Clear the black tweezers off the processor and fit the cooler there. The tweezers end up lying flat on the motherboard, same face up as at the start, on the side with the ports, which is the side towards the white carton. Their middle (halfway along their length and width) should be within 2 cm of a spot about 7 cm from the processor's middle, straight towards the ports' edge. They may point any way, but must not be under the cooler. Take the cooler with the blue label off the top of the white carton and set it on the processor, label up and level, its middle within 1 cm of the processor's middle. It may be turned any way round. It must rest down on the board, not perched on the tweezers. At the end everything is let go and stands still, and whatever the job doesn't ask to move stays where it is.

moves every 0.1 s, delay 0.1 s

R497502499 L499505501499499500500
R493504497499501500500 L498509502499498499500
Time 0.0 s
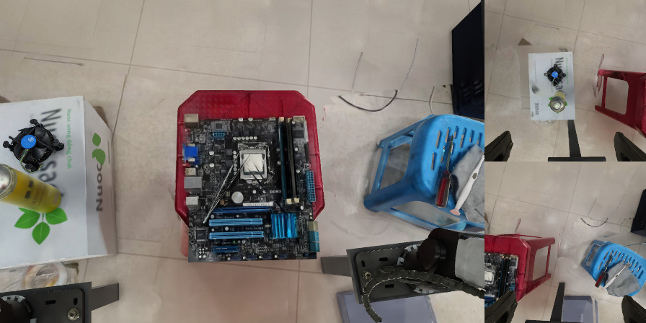C574 R585569315494589545599501511093 L409571295496591542600500509093

R481512491496505501494 L495527506496495498500
R469517485495507501494 L492540511495492498500
R457525478493512502488 L488557516494488497500
R452528474493517502491 L484565521494485497500
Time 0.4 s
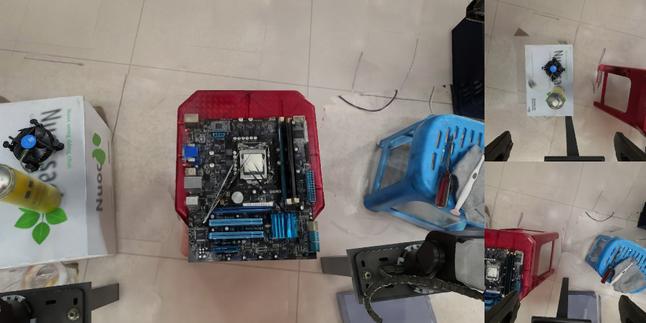C574 R577575312494592539599502511086 L409581295497593536599498513093

R449531473492521502487 L481570525494483497500
R450533474491524502491 L480570528494482498500
R451533475491526502487 L479569529495481498500
R451535477491527502491 L479569528495481498500
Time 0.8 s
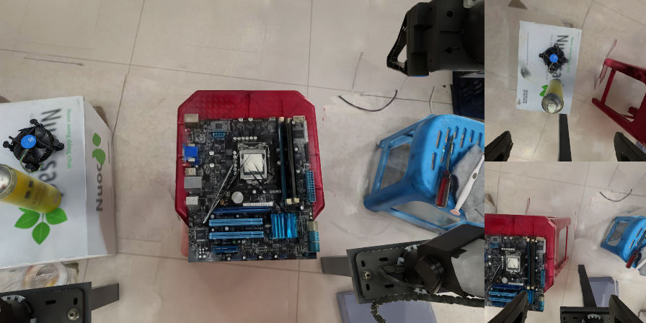C574 R557586302495596529600504503069 L405605300498598522596496527093

R449538477490527501487 L478571527495481498500
R448538477490527501492 L478572525495481498500
R447538477491526502488 L479573524494480499500
R446537476491525502491 L480573523493480498500
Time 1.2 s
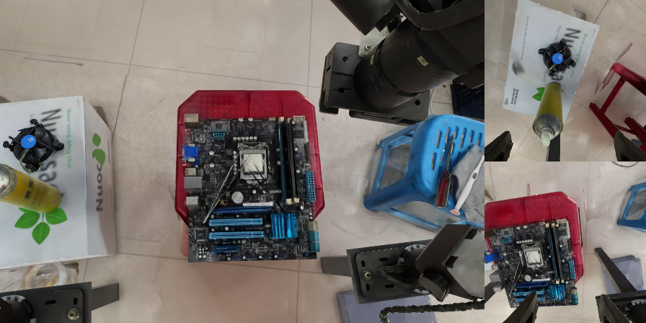C574 R538598294499598518599503485054 L400629306498599511590497543093

R445538474490525502486 L481574521492479498500
R443538473488524503491 L481572521491477497500
R443538473487524503485 L481569522496483500500
R442535475487525505489 L483567520500489501500
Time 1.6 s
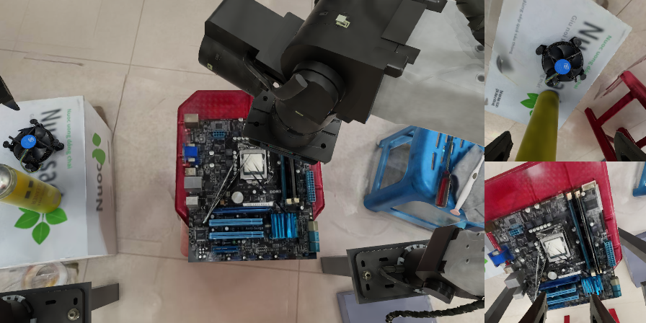C574 R520612285502600507594500467037 L397656311502600498580500559093

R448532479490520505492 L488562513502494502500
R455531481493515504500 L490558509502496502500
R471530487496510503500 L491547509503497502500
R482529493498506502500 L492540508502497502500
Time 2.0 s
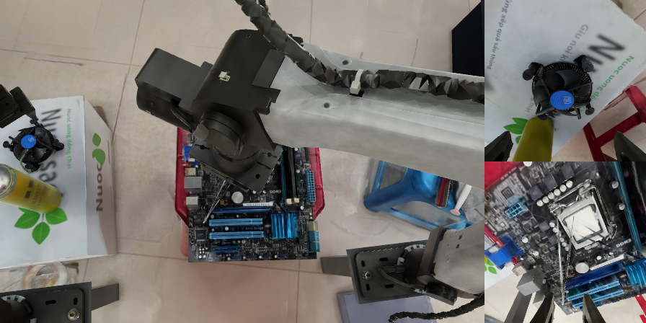C574 R505625279500600497588499452027 L395677313502600497577500564093

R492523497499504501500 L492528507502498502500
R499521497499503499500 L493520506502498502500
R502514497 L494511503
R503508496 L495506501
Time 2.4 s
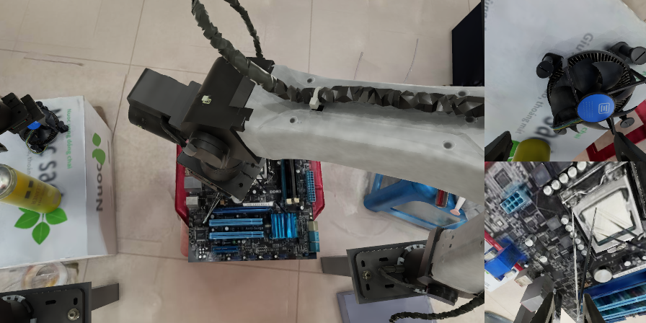C574 R501632278496600497586502449027 L394685314501600499577500564093

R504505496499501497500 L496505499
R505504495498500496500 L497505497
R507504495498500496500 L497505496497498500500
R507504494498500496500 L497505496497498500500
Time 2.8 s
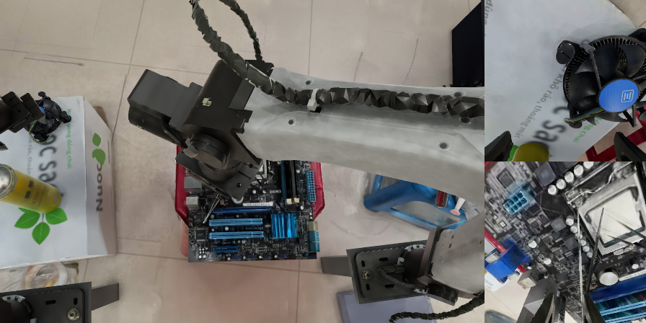C574 R500632279495600498585503448027 L394685315501600500577499564093

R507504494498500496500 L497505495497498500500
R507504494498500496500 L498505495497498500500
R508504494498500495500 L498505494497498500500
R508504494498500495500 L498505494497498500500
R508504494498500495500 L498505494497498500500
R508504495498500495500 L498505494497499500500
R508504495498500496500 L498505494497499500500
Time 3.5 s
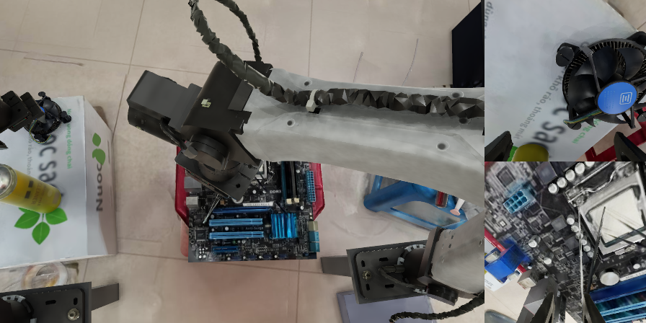C574 R500633278495600498585503448027 L394686316501600501576499565093

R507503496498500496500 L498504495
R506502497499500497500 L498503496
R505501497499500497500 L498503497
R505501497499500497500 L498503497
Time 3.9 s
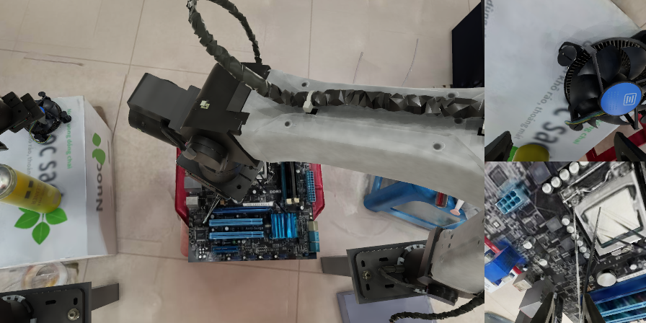C574 R501633278496600497586502448027 L393686315501600500576500565093

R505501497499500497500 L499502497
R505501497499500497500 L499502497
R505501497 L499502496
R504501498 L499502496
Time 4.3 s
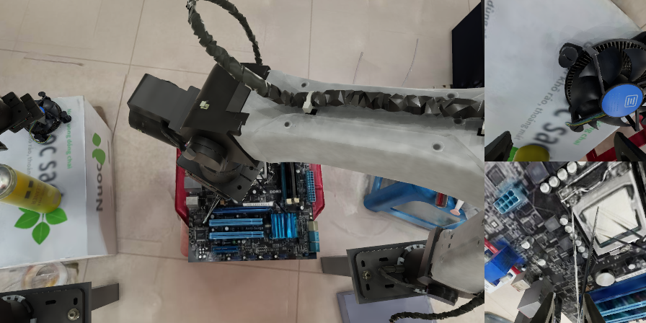C574 R501633278497600497586501448027 L393686315500600500576500565093

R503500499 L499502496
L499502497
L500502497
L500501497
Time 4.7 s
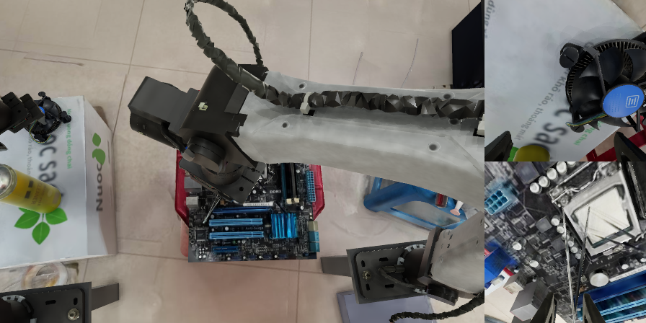C574 R502634277499600496586499448027 L393686315500600500576500565093

L500501497
L500501497
R500501497 L502495504
R502503493502498500500 L504489512
R502506493 L506490520
R502507496 L508494523
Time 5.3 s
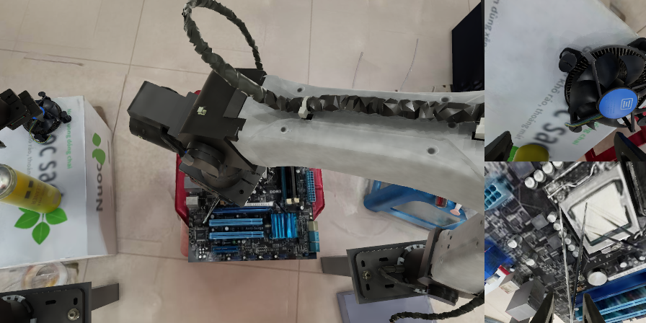C574 R503634275500600495586498449027 L392685318500600500575500566093

R499505502503500502500 L512500517
R498504504503501502500 L513505510496500499500
R498503504503501502500 L511505504495499499500
R498503504 L509504504496499499500
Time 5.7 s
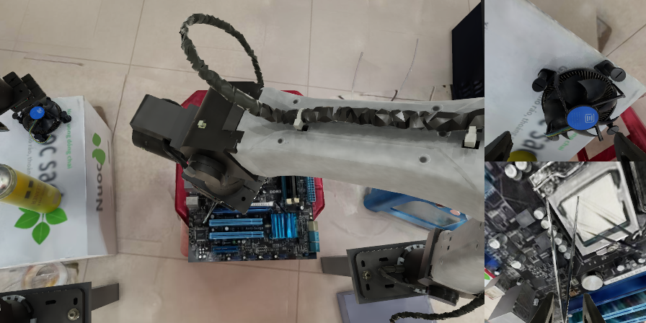C574 R503636274501600496586497450027 L394684326500600501576499565093

R499504503 L507503505
R499504503 L507503505
R499504502 L507503505
R499504503 L508504505
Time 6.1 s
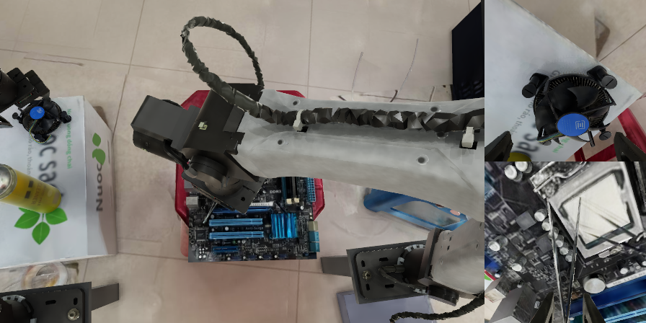C574 R503637274500600496586498449027 L395685328500600500575500566093

R500504502 L507503503
R500503502 L506502500
R500503502 L506502498
R499502503 L505501498
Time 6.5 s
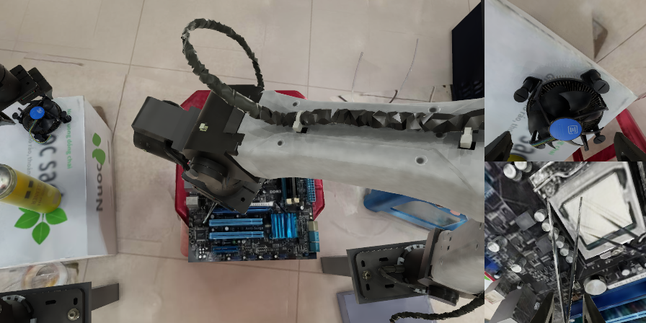C574 R503637274500600496586498449027 L395685330500600500575500566093

R500502503 L505501498
R500502502 L505501499
R500502503 L505501499
R500502502 L504501499
R500502502 L504502499
R500502503 L504501499
R500502502 L505501499
R500502502 L505501499
R500502502 L504501499
R500502503 L505501499
R500502503 L504501499
R500502502 L504501499
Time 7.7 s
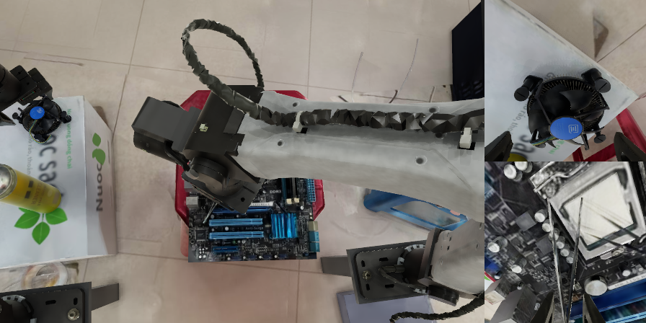C574 R503638275500600497586499449027 L395685330500600500575500567093

R500502502 L504501499
R500502502 L505501499
R500501502 L505501499
R500501502 L504501499
L503502499
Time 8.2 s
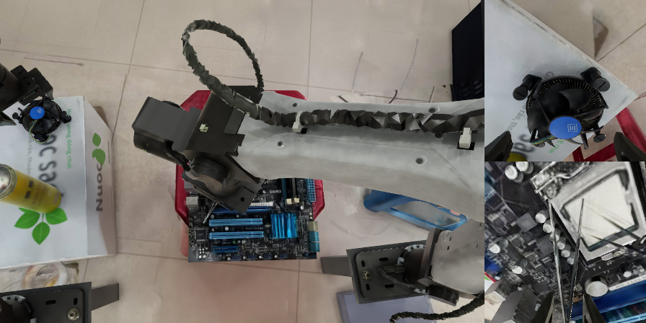C574 R503638275499600497586499449027 L396685330500600499575500566093

L503502499
R500501502 L502501499
L502501499
L502500499
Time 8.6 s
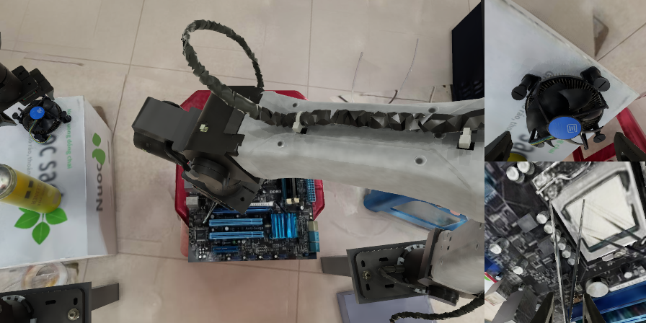C574 R503638275499600497586499449027 L396685330500600499575501566093

L502500499
L502500499
L502500499
R500500500500500500474 L503501500
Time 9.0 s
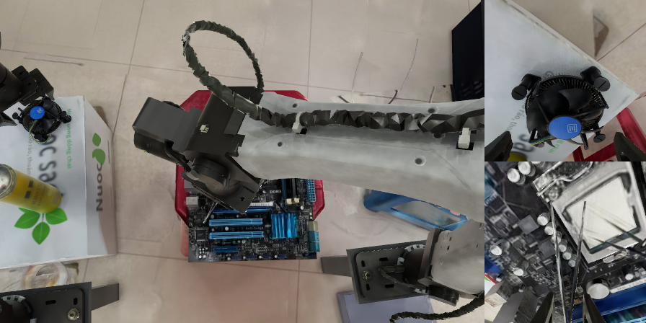C574 R503638275499600498586500449027 L396685330500600499575501566093

R500500500500500500474 L505502500
R500500500499500500490 L504504500
R500500500499500500490 L503506500
R500500500499500500490 L502510500
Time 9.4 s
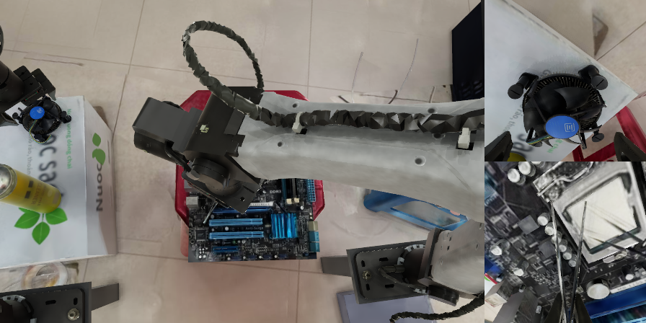C574 R503638275499600498586500449011 L397686330500600498575501566093

L501513501
R500488501 L500514502
R499475501 L500514503
R496474503501492503490 L500513504
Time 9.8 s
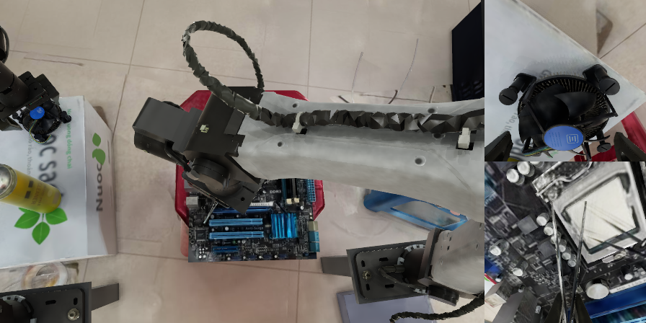C574 R503637275500600498586499449011 L397690328501600497575502566093

R494476506502485506490 L499512505
R494482508503479509490 L499511505
R492483511503476512490 L499509505
R490486513504474514490 L499505505
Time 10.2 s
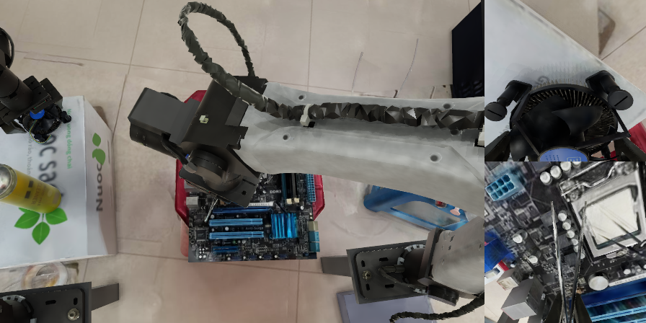C574 R502634277498600499592502460011 L397694328501600497575502566093

R488488512504473515490 L499502505
R486490512504472515490 L500501505
R484489512504472516490 L500501504
R483492511504474516490 L500501503
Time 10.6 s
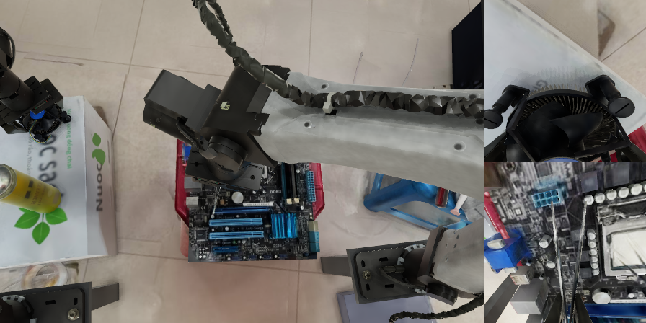C574 R501634280489599499598511483011 L397694329501600497575501566093

R484494510504476515490 L500501502
R485493506503482513490 L500501502
R487494504502488510490 L500501502
R488496502502493508490 L500501502
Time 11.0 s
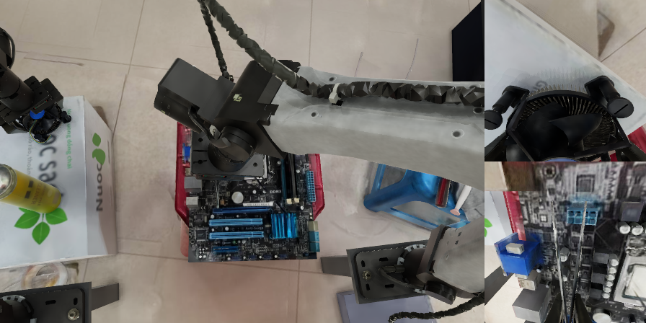C574 R500636283482598498598519503011 L397694329501600497575501566093

R490498502501496507490 L500501502
R492501501501498506490
R493503501500498505490
R495505500500498504490
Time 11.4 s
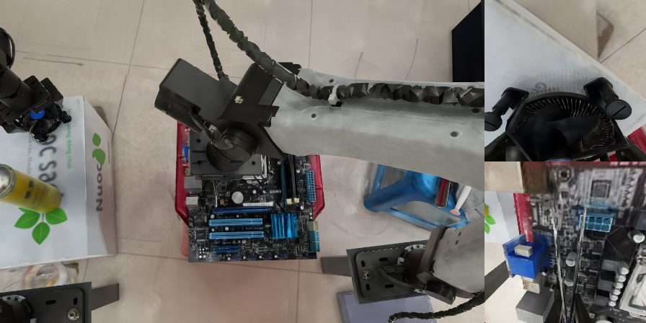C574 R499637283479598499598521506011 L397695329500600498575501566093

R496505499499498503490
R497505499499499503490
R498503499
R497501500
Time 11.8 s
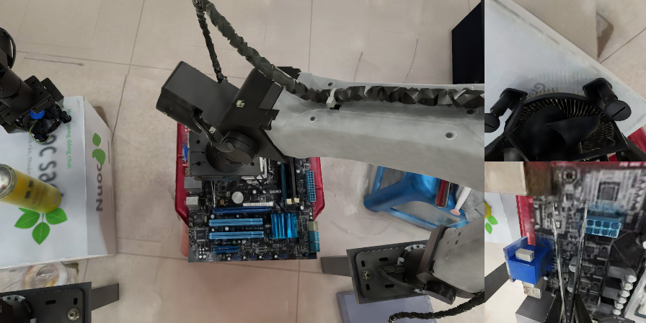C574 R498638283477597499597523507011 L397695329500600498575501566093

R497500500
R497499500
R498499499
R498499500
R498499500
R498499500
R498499500
R498499500
R498499500
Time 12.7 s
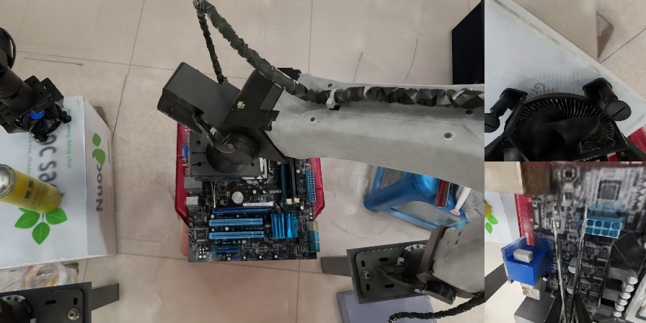C574 R498638283477597498597524507011 L397695329500600498575501566093

R498499499
R498499500
hold
hold
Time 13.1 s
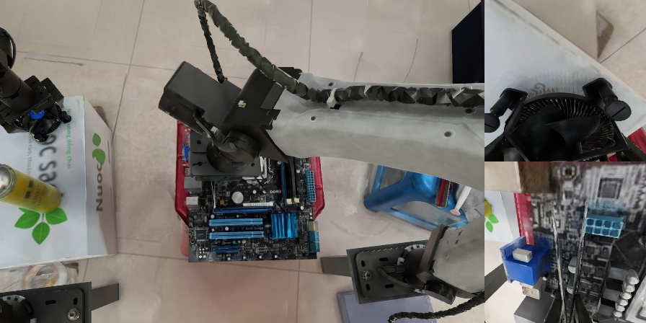C574 R498638283476597498597524507011 L397695329500600498575501566093

R498499500
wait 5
R498500502500498500490 L500500500500500500460
R497500505 L500500500500500500460
R497501505 L501500500501500499460
R497501505 L501500500501500499460
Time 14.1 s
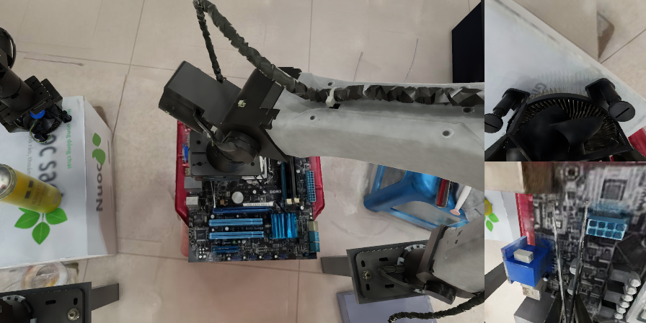C574 R498639283476597497597524508011 L397695329500600498575501566087

R495498504 L501500500500500499460
R495498503
R495498503501499501514 L501491500
R495498503501499501507 L501482500
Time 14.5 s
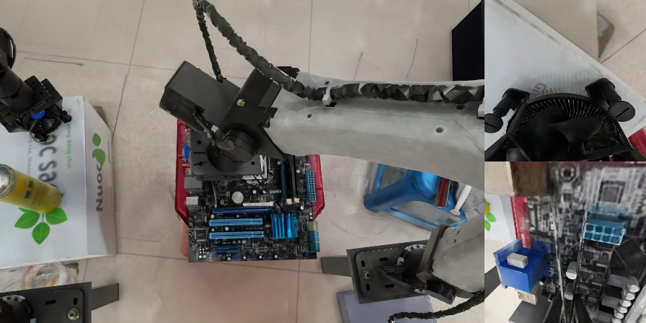C574 R498639283476597497597524509012 L397695329500600498575501566087

R495498503501500501505 L502467500500502499490
R495498503 L502452500500504499490
R496490503 L506429499501513499490
R496482503 L508411503503522500490
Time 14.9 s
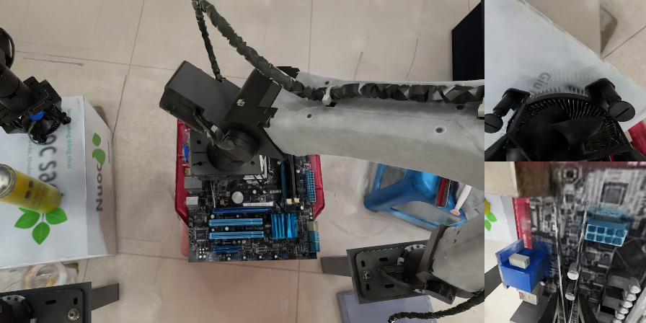C574 R498639283476597497597524509018 L398691327501600495576503565087

R495467503 L511399504504529500490
R495455503 L514397503504534500490
R505438504 L516401495501536499490
R516426505 L516405489499537499490
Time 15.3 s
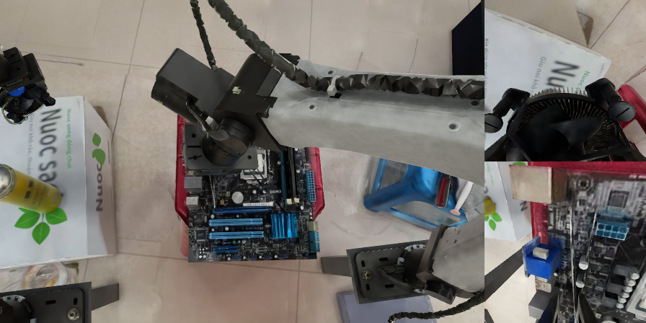C574 R496633284476597497597524509018 L400665330500600499590501544087

R542434510503500498500 L519407487498538499490
R563450514504500494500 L521405488500539499490
R580468515504499490500 L529409486501540499490
R587480515505498488500 L535415482501540499490
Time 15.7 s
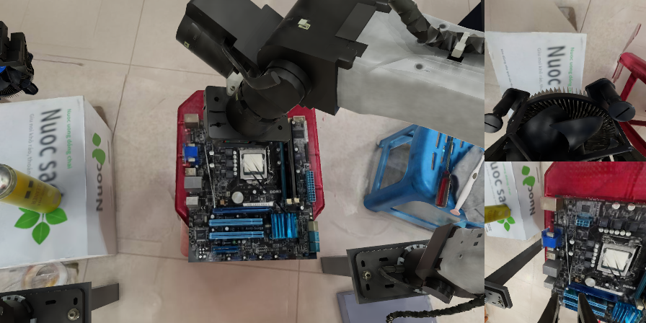C574 R506614290474597501596526508018 L406641328500600497599500511087

R588485514505497487500 L544428476501540499490
R586484514506496488500 L550437473500540499490
R583483515506495489500 L559449470501539499490
R583483515506494489500 L565458468501538499490
